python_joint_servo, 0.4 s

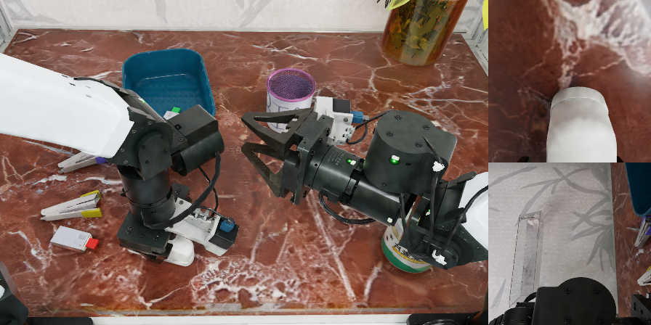R joints 58 74 14 58 2 90, 197 1 200, 56 83 -2, -1 -2 -100, 50. L joints -50 89 43 -45 0 55, 147 131 19, 0 0 -100, -96 27 0, 49. Camera -164 24 571, 65 -2 -76, -1 -100 2
right.servo_j([1.016, 1.297, 0.253, 1.013, 0.043, 1.572])
right.gripper.move(0.050)
left.servo_j([-0.878, 1.549, 0.756, -0.777, -0.008, 0.967])
left.gripper.move(0.049)

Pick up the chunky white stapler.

left.servo_j([-0.875, 1.552, 0.735, -0.770, -0.003, 0.970])
